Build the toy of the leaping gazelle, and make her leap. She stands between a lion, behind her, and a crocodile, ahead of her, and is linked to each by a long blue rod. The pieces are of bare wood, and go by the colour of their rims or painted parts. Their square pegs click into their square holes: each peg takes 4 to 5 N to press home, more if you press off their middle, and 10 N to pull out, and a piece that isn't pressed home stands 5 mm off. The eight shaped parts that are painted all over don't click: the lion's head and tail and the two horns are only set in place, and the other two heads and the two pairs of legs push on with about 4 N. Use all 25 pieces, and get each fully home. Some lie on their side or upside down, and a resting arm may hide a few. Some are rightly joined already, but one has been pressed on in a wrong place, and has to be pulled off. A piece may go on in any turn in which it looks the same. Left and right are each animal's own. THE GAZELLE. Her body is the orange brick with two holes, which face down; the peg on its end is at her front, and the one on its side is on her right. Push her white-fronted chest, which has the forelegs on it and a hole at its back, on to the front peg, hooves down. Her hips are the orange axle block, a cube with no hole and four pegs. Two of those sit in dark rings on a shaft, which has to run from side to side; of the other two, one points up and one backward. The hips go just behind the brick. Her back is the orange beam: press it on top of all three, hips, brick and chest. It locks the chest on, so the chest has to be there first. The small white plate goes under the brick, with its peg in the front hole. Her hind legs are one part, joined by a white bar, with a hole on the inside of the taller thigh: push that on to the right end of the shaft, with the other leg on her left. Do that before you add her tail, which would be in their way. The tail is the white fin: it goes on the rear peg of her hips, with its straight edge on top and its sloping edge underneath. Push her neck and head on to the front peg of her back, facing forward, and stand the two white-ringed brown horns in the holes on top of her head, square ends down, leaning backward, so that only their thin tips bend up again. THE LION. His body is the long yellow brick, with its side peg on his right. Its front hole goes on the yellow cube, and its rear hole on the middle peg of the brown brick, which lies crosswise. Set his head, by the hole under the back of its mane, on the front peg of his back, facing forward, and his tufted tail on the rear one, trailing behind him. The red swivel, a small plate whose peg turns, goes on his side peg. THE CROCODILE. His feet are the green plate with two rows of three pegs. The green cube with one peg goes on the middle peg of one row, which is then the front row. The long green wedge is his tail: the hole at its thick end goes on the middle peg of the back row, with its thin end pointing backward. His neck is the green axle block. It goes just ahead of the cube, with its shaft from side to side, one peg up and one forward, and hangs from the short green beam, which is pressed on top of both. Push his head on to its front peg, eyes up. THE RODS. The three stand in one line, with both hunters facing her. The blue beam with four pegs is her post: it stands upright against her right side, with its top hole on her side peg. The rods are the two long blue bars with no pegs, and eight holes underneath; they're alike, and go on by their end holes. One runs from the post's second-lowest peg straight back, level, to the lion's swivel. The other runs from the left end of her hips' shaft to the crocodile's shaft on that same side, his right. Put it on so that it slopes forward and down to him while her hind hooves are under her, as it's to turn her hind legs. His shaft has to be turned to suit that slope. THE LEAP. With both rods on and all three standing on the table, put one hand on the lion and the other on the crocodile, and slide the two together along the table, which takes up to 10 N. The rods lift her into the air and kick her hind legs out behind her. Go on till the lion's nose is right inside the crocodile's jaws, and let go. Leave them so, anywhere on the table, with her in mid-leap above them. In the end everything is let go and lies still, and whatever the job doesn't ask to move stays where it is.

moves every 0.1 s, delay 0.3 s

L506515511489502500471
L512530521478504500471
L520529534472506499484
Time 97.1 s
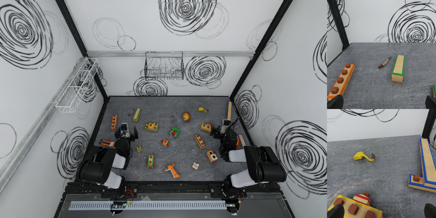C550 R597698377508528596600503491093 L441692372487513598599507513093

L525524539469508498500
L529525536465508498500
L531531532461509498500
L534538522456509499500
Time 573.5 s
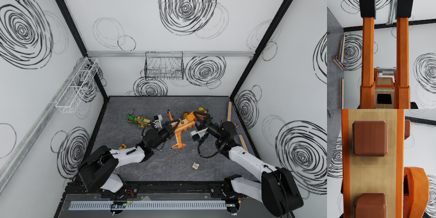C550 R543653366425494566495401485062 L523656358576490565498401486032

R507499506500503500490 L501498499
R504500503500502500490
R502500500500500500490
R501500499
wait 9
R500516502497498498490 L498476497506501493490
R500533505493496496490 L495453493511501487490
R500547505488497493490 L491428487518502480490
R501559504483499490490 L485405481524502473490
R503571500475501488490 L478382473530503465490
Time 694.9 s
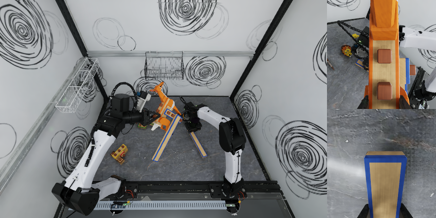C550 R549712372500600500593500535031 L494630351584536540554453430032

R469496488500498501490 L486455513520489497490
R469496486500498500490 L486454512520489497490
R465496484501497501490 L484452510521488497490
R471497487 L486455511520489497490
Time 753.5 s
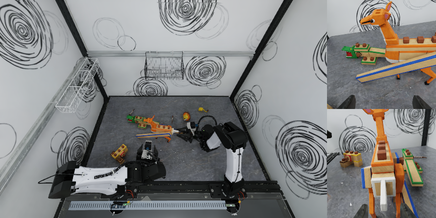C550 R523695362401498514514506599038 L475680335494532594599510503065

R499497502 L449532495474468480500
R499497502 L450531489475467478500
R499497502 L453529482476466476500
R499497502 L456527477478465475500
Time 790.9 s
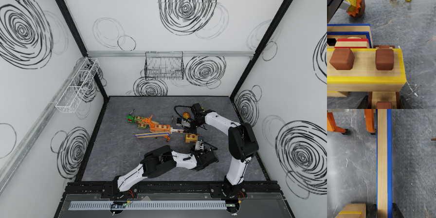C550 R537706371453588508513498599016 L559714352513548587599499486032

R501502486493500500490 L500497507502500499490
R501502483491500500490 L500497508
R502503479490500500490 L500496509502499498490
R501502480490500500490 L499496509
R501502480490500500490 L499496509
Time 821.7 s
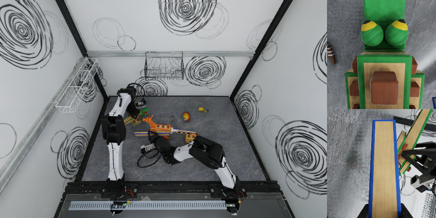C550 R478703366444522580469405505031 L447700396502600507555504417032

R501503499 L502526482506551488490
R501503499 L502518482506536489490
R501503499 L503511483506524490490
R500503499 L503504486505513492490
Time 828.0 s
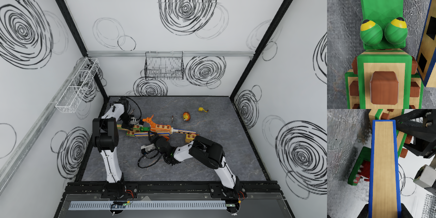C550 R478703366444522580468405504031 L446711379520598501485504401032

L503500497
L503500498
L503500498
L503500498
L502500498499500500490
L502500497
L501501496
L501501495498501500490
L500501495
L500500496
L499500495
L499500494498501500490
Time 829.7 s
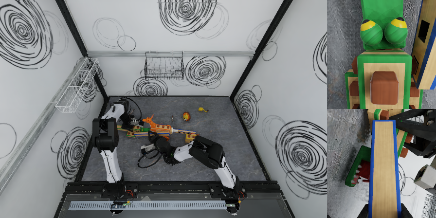C550 R478703366444522580468405504031 L446711377520598498484502401032

L502501496501499499490
L508498496499499496490
L504497497499499497490
L500496498500499498490
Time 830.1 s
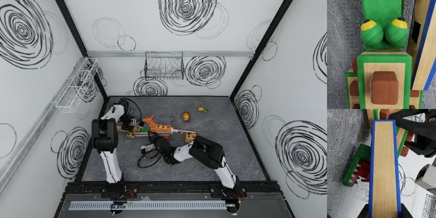C550 R478703366444523580468405504031 L446711376520598500484504401032

L496498499500499500490
L494499499500499502490
L492501499500499503490
L491502499499499504490
L494502499499499502490
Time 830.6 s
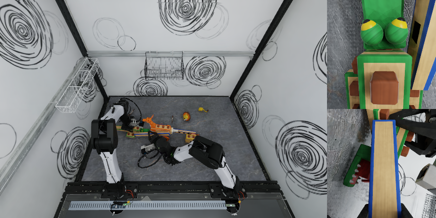C550 R478703366444522580469405504031 L446711376520598501485504401032

L497501498499499501490
L500501498499499500490
L499501498
L499501497
L499501498
L499501498
L499501498
L499501498
L499501498
L499501498
L499501498
L499501498
L499501498
L500501498
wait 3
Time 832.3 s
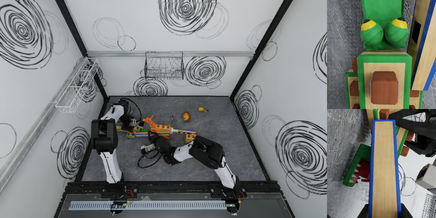C550 R478703366444522580468405504031 L446711376520598501486504401032

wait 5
R507497507502504500490 L500502486494502500490
R514495515503509500490 L500503473489503500490
R521492522504513501490 L500503462484503500490
R529489529505518501490 L500503451479504500490
R538486537506524502490 L501502441475505500490
R546483544507529503490 L501500433471506500490
R546483544507528503490 L501500435471506500490
R546483544507528503490 L501500437472506500490
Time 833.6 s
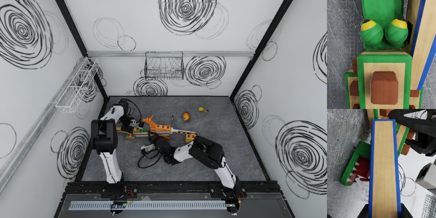C550 R478703366444523579467406504031 L445711374520598499486502401032

R546483544507528503490 L501500437472506500490
R546484543506528503490 L501500437472506500490
R530488530504519502490 L501500458481505500490
R515493516502509502490 L501501478490503499490
R506496506501504501490 L501499492496502499490
R498499497500498501490 L502498505502501499490
R498499498 L502498504
R499499499 L502498504
L502498504
L502498504
L502498504
L502498504
L502498504
L502498504
L502498504
L502498504
L501498504
L501498504
L501498503
L501499503
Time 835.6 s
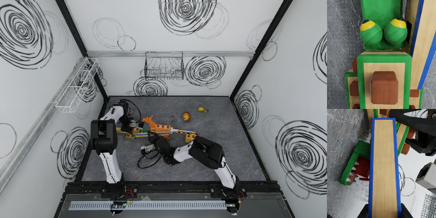C550 R478703365444522580468405503031 L445711374520598498486501401032

L501499503
L501499503
L501499503
L501499503
L501499503
L501499503
L501499503
L501499503
L501499503
L501499503
L501500502
hold
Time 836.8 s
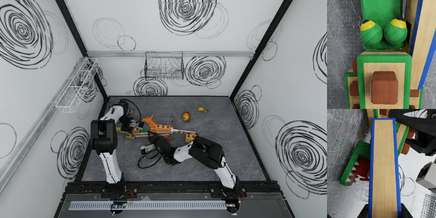C550 R478703366443522580468405503031 L445711374520598499485502401032

R499501498
R499501498
R501502499500500497490 L501504501500500499490
R502503501500500495490 L500506500499500497490
R502503501500500495490 L501509500499500496490
R502503500500500495490 L501512500499500495490
R502504500500500495490 L501512500498500496490
R502504500500500495490 L501512500498500497490
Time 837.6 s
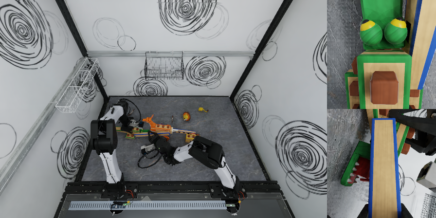C550 R478703366443521580469405503031 L445711374521598499485502401032

R502503500500500495490 L501511500
R502503500500500495490 L501510500
R502503500500500495490 L501510500
R502503500500500496490 L501510500
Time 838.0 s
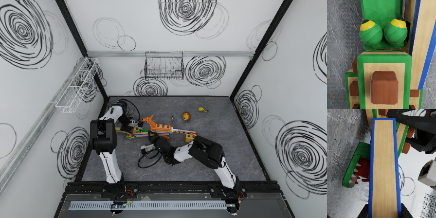C550 R478703366443521580469405503031 L445711374524597499485502401032

R502503500500500496490 L501510500
R502503500500500496490 L500510500
R502503500500500495490 L500510500
R502503500500500495490 L501510500
R502503500500500496490 L500510500
R501503500500500496490 L500509500
R502503500500500496490 L500509500
R502503500500500496490 L500509500
R502503500500500496490 L500509500
R502503500500500496490 L500509499
R501502500500500496490 L500508500
L500506500
L499505500
L499504500
L499504500
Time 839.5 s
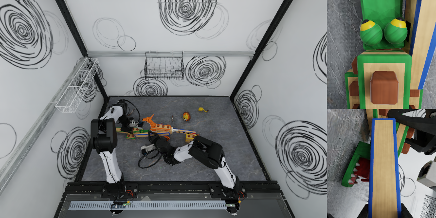C550 R478704366444523579466406503031 L446713374525597498484501401032

L499504500
L499504500
L499503500
L498502500
L498502500
L498502499
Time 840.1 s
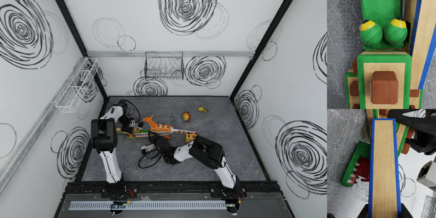C550 R478704366444524579465406504031 L446713374526597497484501401032

R500499500500501500534 L498502499500500501534
R500499500500501500534 L498502500500500501534
R501497501500501501523 L497502498500500502523
R501492503501502504500 L495502497499500503500
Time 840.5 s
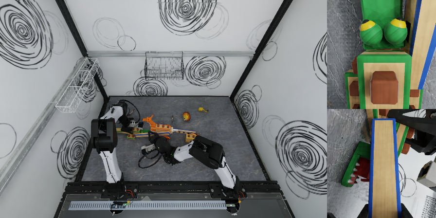C550 R478705366444525579464407504041 L446713374526596498484502401042

R500489503502502505500 L494502496498499504500
R500487503502503506500 L494503495498499504500
R509484494502504507500 L493491490496500503500
R518481486502505507500 L491479486494501503500
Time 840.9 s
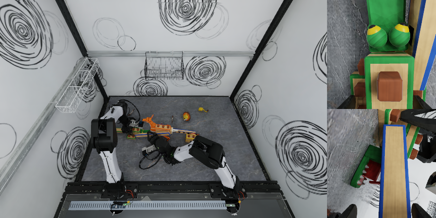C550 R478707365444529577460408505064 L447713375528596499484503401065

R528481475499508506500 L486466486494501503500
R530480468496512505500 L481459487495502503500
R525470466493518506500 L470465488496502504500
R522464468490523506500 L463472487497502504500
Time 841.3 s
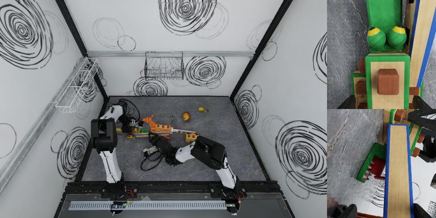C550 R482706360444531577458409506064 L447709376529596498484503401065

R521451470491525509500 L458484486496501504500
R521442473493527510500 L456492485496500504500
R525437475496526511500 L470499486495500504500
R530437476498525511500 L483503488494500504500
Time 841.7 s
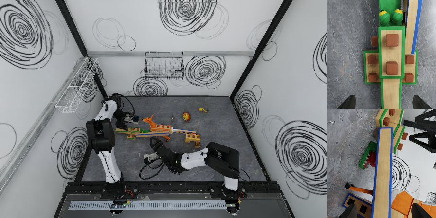C550 R485695346451536579462409517064 L438699378529596501484506401065

R535449484497522509491 L493506489493501504500
R536458493495521508491 L495506490494501504500
R538480517489523506495 L495506490493501504500
R539496535485525504500 L495507490493500504500
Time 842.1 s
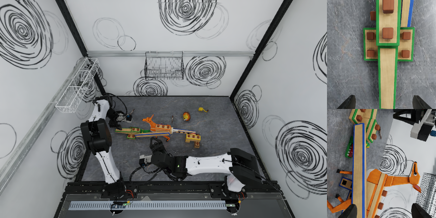C550 R489674335459535584475407527061 L431697377529596503486507401065

R548510550481529503500 L495507490493500504500
R552519553478531502500 L496507489493500504500
R556522546476532503500 L496507489494500504500
R557525539475533503500 L496507489494500504500
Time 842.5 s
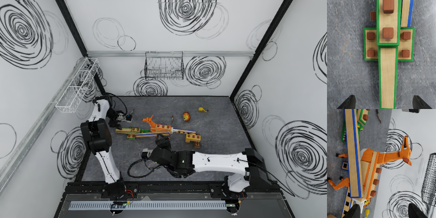C550 R500667342475546586486411543056 L431697377529596503486507401065

R563525530474536503500 L495507489493500504500
R567523524474538503500 L496507489493500504500
R569518516476540503500 L496507489494500504500
R571515510477542503500 L495507489494500504500
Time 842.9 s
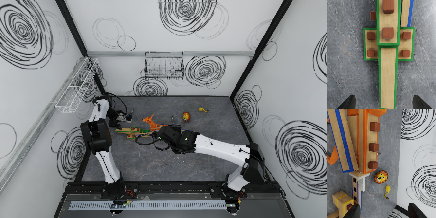C550 R517670355497563578504422563056 L431697377529596503486507401065

R559511514485543503500 L496507489494500504500
R548509521493543502500 L496507489493500504500
R520515536504540500500 L496507489494500504500
R500521548513537499500 L495507489494500504500
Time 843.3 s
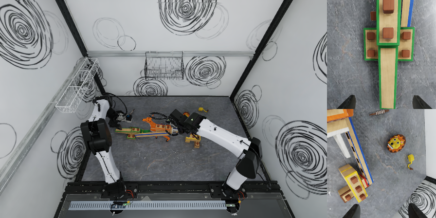C550 R538672362520580556535441572056 L431697377529596503486507401065

R483531555521533497500 L495507489493500504500
R478536557526531495500 L496507489493500504500
R478540556529528495500 L496507489494500504500
R478542554531526496500 L495507489494500504500
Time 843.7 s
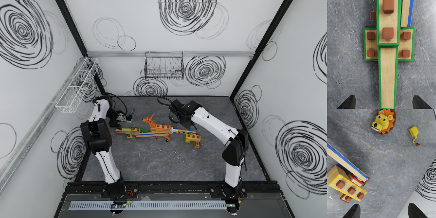C550 R544675372536582545562443555056 L431697377529596503486507401065

R486543547528521496500 L496507489493500504500
R492541543524516496500 L496507489494500504500
R503532532517511495500 L495507489494500504500
R509523525513507495500 L495507489494500504500
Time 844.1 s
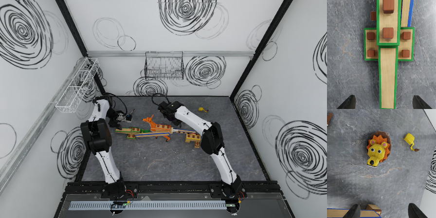C550 R535692391551571549571433522056 L431697377529596503486507401065

R512511518510505496500 L496507489493500504500
R510506514509504496500 L496507489494500504500
R507504511508503496500 L495507489494500504500
R505502509508502495500 L495507489493500504500
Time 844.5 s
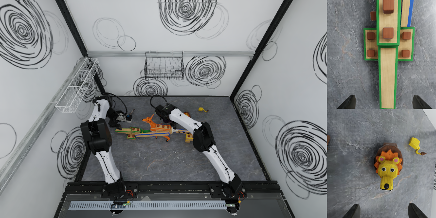C550 R534701395555567550571431514056 L431697377529596503486507401065

R505502508507502495500 L496507489493500504500
R505502508507502495500 L496507489494500504500
R505503507507502495500 L496507489494500504500
R505503507507502495500 L495507489494500504500
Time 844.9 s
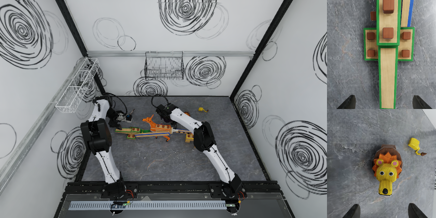C550 R535701397555567550572431512056 L431697377529596503486507401065

R505502507507502495500 L495507489493500504500
R505502508507502495500 L496507489494500504500
R505502508507502495500 L496507489494500504500
R505502507507502495500 L496507489493500504500
R505502507507502495500 L495507489494500504500
R505502507507502495500 L496507489494500504500
R505502507507502495500 L496507489494500504500
R505502507507502495500 L496507489494500504500
R505502507506502495500 L496507489493500504500
R504502505504501496500 L495507489493500504500
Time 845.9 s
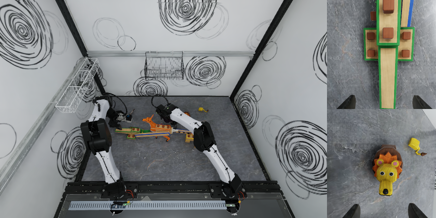C550 R535702397556566551571431512056 L431697377529596503486507401065

R503504504503501497500 L495507489494500504500
R502505503 L496507490494500504500
R502506502 L496507491494500504500
R502505501 L495507491494500504500
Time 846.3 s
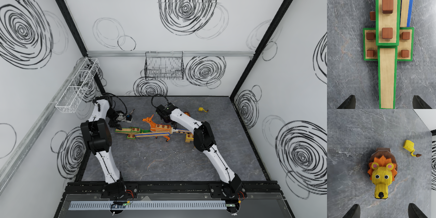C550 R536701398557563553570429508056 L431697377529596502486507401065

R502506501 L495507491494500504500
R502506501 L496507491494500504500
R502506501 L496507491494500504500
R504508503 L495507491494500503500
R507510506501502498500 L496507491494500503500
R512515510 L496507491494500504500
R516518514502502498500 L496507491494500504500
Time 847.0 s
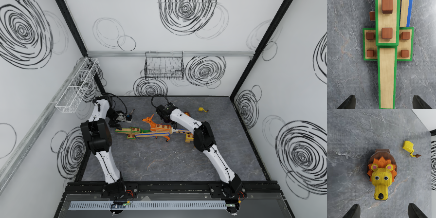C550 R536701398558562553570429507056 L431697377529596502486507401065

R514517512 L496507491494500504500
R512512513 L495507491494500503500
R507507514 L496507491494500504500
R507508513 L496506492495500503500
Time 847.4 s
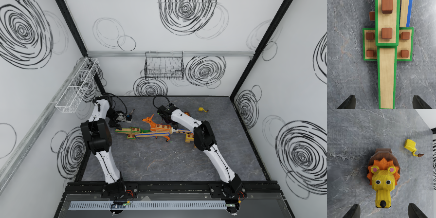C550 R540706400560562551569428505056 L431697377529596502486507401065

R508505512 L497505493496500503500
R507504511 L497505493496500502500
R507503510 L497504493496500502500
R506502509 L498504493496500502500
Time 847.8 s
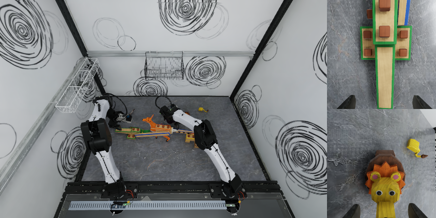C550 R543710403560561552569428505056 L430697376528596501486505401065

R506502508 L498504493496500502500
R506501508 L498504493496500502500
R504499507 L498504493496500502500
R503498505 L497504493496500502500
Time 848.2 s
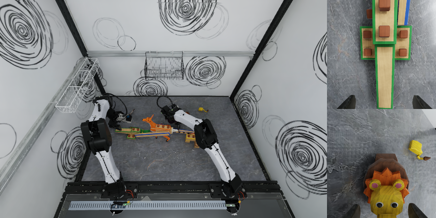C550 R544712404560561552569428505056 L430697376528596501486505401065

R502497503 L497504493496500502500
R502497503 L498504494496500502500
R502497502 L498504495497500502500
R502497502 L498504495497500502500
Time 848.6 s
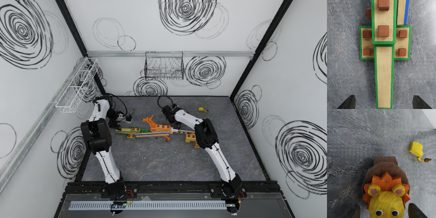C550 R545712405560561552569428505056 L430697376527596500485504401065

R502497502 L499504496497500501500
R502497502 L499504496
R502497502 L499504496
R502497502 L499504496
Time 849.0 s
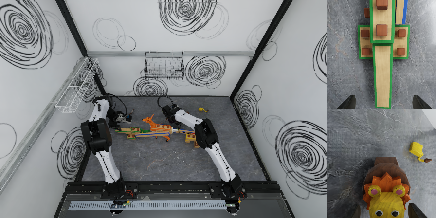C550 R545712405560561552569428505056 L430698376527596500485504401065

R502498502 L499503496
R502498501 L499503496
R501499501 L499502497
L499501498
L499501498
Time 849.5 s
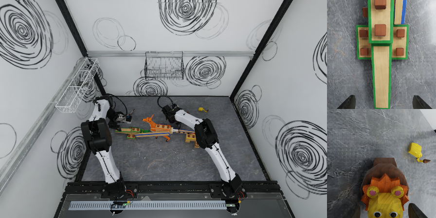C550 R545712406560560553568427505056 L430698375527596498485502401065

L499501498
L499501498
L499501498
hold
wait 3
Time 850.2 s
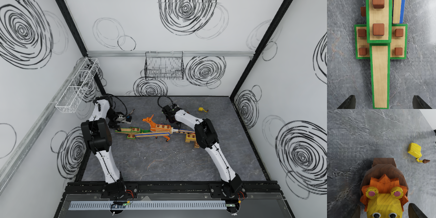C550 R546712406560560553568427505056 L429698375526596498485502401065

R500499500500500501467
R500499500500500501467
R500499500500500501483
R500499500500500501488
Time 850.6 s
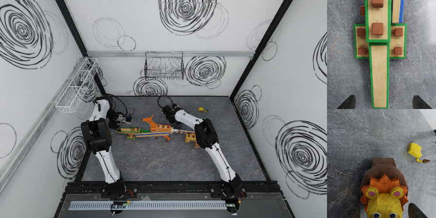C550 R546712406560560553568427505048 L429698375526597498485502401065

R500499500500500501488
R500499500500500501488
hold
hold
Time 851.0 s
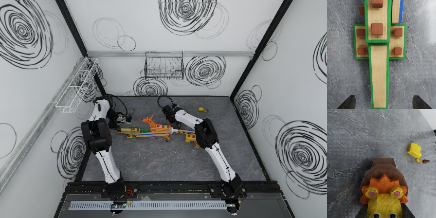C550 R546712406560560553568427505035 L429698375526597497485501401065

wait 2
R502491498499500499490 L502484500500499500500
R503483496498500498490 L503469500499497499500
R501470495498498499490 L509452511501487497500
R497457495500497500490 L515442521504477495500
R496442490503495502490 L529445524502464489500
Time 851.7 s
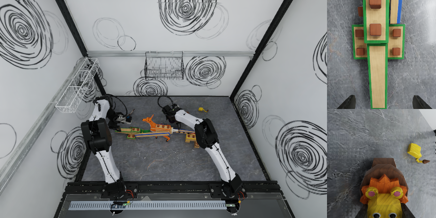C550 R546712406560560553568427505035 L430696374526596496486500401065

R496433484505493504490 L540450523499455483500
R502434471505491504490 L548455521495450477500
R504440462503489503490 L551454520493448474500
R496450458503487501490 L552450518490448471500
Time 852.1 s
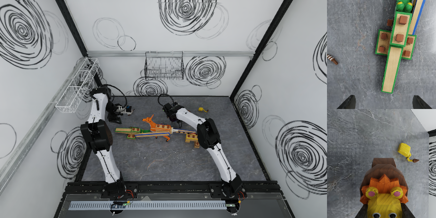C550 R548700403560560554567426507035 L434680381529595508513505401065

R487456459502485501490 L553445517489448468500
R472462460503483501490 L553441513487450466500
R462464461503481501490 L554439509484453465500
R457463461503480501490 L553433505483456464500
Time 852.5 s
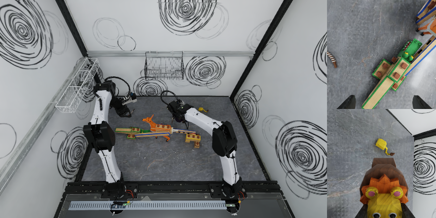C550 R550681390553558562567427512035 L449669385543589516557487419065

R456462460504480501490 L554427501482458463500
R461461457504480501490 L553426494478461462500
R465461455504480501490 L552423490476464462500
R469460452504480500490 L549422485475469463500
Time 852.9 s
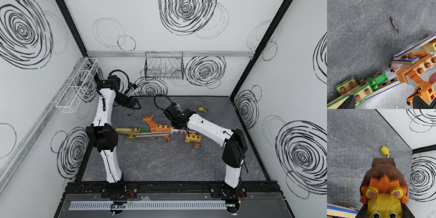C550 R537669377537557573565428523035 L464657387559578520577453458065

R471460451504480501490 L546425480474473465500
R468464455505480502490 L536445474476481472500
R465468461506480504490 L527465469478487480500
R454481475506482505490 L515493463479492488500
